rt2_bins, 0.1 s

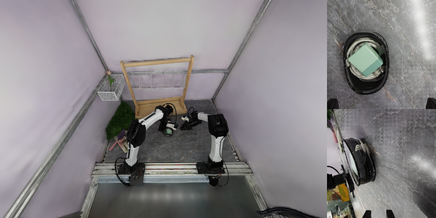R 331 -119 43, -18 84 -51, 8 -50 -86, 15. L 299 36 107, -10 -14 -98, -94 34 5, 88. Camera -103 50 884, 63 1 -78, -1 -100 -1

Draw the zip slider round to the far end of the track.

0 128 128 128 128 128 128 213 128 128 127 127 128 128 8
